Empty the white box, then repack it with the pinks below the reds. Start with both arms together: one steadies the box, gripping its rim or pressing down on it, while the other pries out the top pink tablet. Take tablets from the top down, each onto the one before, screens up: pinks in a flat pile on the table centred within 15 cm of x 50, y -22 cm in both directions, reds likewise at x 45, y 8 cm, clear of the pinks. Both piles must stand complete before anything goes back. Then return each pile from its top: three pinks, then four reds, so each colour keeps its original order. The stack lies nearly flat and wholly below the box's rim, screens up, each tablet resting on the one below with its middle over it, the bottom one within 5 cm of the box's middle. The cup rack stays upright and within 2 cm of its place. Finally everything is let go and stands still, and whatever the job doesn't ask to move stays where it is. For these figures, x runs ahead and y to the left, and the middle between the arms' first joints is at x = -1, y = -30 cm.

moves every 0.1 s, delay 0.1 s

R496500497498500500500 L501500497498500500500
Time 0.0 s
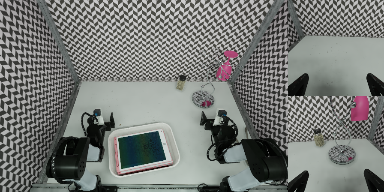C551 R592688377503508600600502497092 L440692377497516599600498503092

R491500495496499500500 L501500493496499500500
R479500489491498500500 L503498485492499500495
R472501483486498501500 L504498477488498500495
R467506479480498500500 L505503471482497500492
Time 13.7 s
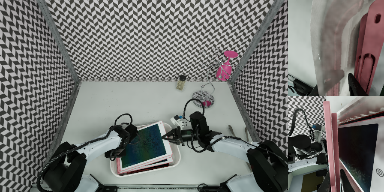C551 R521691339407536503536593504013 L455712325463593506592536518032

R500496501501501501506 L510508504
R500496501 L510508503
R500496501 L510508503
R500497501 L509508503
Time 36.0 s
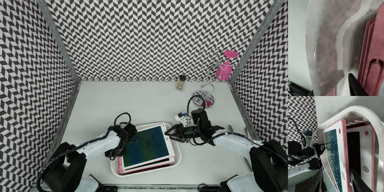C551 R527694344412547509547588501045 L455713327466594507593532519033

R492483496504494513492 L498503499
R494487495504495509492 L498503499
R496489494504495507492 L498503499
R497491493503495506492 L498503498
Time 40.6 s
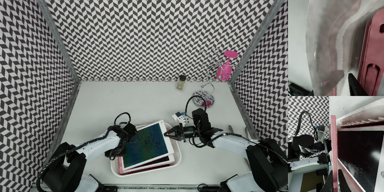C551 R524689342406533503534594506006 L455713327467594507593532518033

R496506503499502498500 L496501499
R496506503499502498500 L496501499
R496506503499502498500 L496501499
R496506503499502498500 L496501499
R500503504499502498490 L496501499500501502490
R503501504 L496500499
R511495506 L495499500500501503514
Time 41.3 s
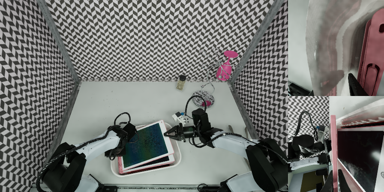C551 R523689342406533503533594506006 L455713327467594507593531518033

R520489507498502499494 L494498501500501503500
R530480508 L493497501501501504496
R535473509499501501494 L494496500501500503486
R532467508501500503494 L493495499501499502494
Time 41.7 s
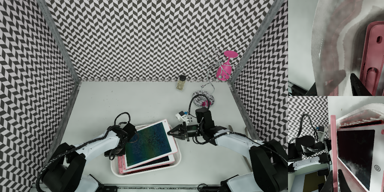C551 R529688344406535504535594501006 L455713328465593509593533517037

R527462503503497505494 L491493498
R518458499504495508494 L489491498501499502505
R512454497504495510495 L488490498501499500505
R506455498504496511495 L488488497501499498509
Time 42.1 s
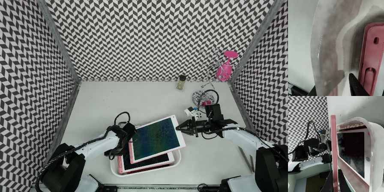C551 R539682348407535506535594498006 L454713329466593511593532517036

R504456501503498511495 L489488495500499497506
R505461514504503511495 L490487494499499497507
R507465525504508510495 L492486493499499496500
R510471537505512508495 L494483492498499496505
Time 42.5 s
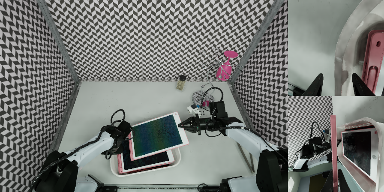C551 R540676349405530508530595496006 L452709330470594514594528518046

R511476544506515506495 L495481491498499495500
R510482540506513505495 L496483492497499496500
R511489544505516503495 L497481493497499496500
R513492548505518502495 L498480493498499495500
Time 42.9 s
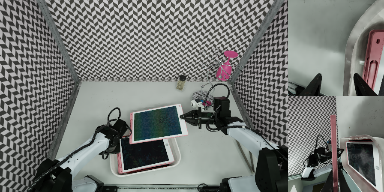C551 R543672359406526520525597494006 L451706329473595514595524518050

R513492545505517501495 L499481494498499495500
R515492549506519501495 L500480494499499494500
R515489552507520500495 L500479495499499494500
R514486548508518500495 L501481495499499494500
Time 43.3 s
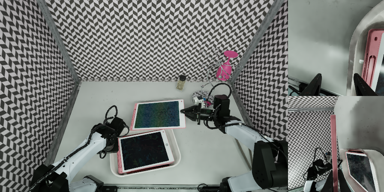C551 R546675370410527533524596487006 L450702329475596514596522518050

R516484552509520500495 L502480496499499494506
R517479557511521500495 L503479496499499493506
R516476554512519500495 L503481496499499493500
R516479555512519500495 L506480497500499492500
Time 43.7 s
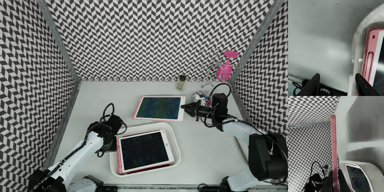C551 R548679381417530546524595481006 L449698328478597514596520518056

R516483554512519500495 L509481496501500491500
R513496549511516498495 L518483498501499489500
R511506543511513497495 L525485498502498488500
R507512531511507496495 L531490499502498488507
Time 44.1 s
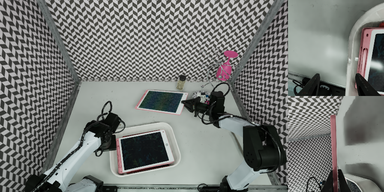C551 R552685391425533557524594476006 L450694328482597514597515518056

R502514523511502495495 L535493499502497487507
R500509517512499495495 L532495500502495488500
R498510514513497495514 L532495502503494488500
R498518511510496494507 L533495503503494488500
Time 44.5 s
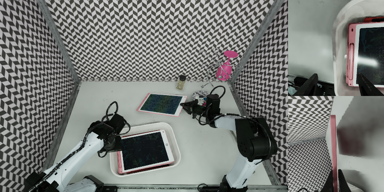C551 R552695395427537558527593475007 L458694327489598515598509516062

R499523508507497493517 L528494504503494489500
R500520507506497492509 L523494504502494490500
R501513507506498490522 L516493503501495492500
R502514508505499488516 L513493502501496493500
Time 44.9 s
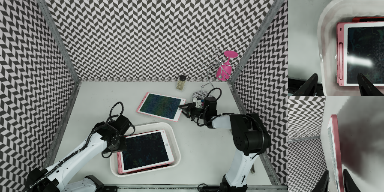C551 R552704395427541555533591476027 L463695327493598517598504518062

R504520508502500485523 L511492502501496494500
R506526510500501482515 L510492502501497494500
R511526509499501480516 L509492502501497494500
R515524508499501480508 L509492502501497494500
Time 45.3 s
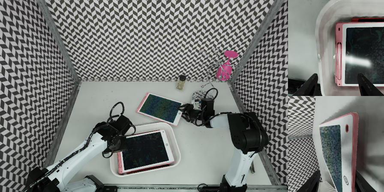C551 R551711393431550552544586475055 L464695327493598517598503519062

R520513504498501480507 L509492502501497494500
R523507500497502479500 L509492502501497494500
R523494495494502475500 L509492502500497494500
R521482490493502472500 L509492501500497494500
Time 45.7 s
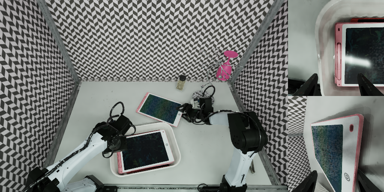C551 R553713393436560549555579475063 L464695328494598518598503520062

R513468489493500472500 L507494501500498495500
R506458488494498473500 L506496500500499496500
R505463488494499476500 L505496500500499497500
R504469481493497476500 L505496500500499497500
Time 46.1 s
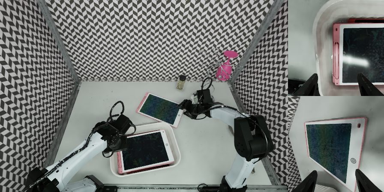C551 R553703392450575544572564473063 L465694328496598518598501520062

R503474474492496475500 L505496500500499497500
R504480477494496479500 L505496500500499497500
R501482472496494480500 L505496500500499497500
R500486467497492481500 L504496500500498497500
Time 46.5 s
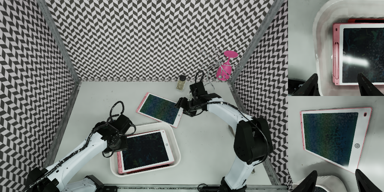C551 R549696385461585535583549474063 L465694328496598518598501520062

R499488470498492483500 L504496500500498497500
R494488470499489484500 L504496500500499497500
R494489470501489485500 L504496500
R493490469501488485500 L504496501
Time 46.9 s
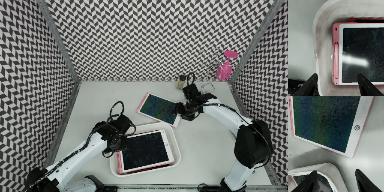C551 R544695374469592525592536482063 L465694328496598517598500521062

R492491466502487485500 L504496501
R493494465502487485500 L503496501
R494496466502488485500 L503496501
R495499464502488484500 L504496501
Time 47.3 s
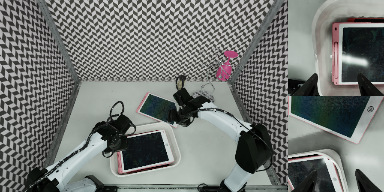C551 R537694362475595520596526497063 L465694328496598517598500521062

R496500464502488483500 L504497501
R497501466502489484500 L504497501
R499506470503490485500 L503504501
R502511476504492487500 L503509501
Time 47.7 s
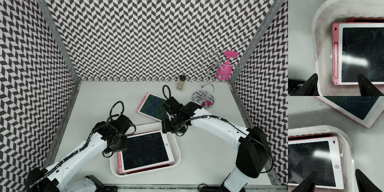C551 R530695349483597515598515512063 L466694328497598518598500521062

R505512482504494488500 L503513500
R507513492505497491500 L502518498
R507511500506499494500 L502519498
R507512504506501495500 L502518499
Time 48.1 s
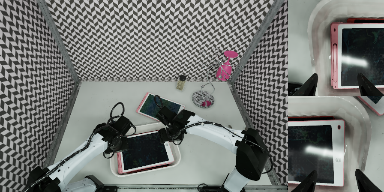C551 R529701341490599513598507521063 L466697328497598518598499521062

R505509506506501496500 L502516499
R503507507506501497500 L503513500
R504504507505501497500 L502509499
R505505508505502497500 L502509499
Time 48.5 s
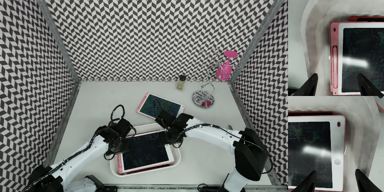C551 R529704339491599514597506522063 L466702328497598518598499521062

R505507508504502497500 L501510498
R506509507504502496500 L501512497
R506510507504502496500 L501513497
R506508507504502496500 L501509498
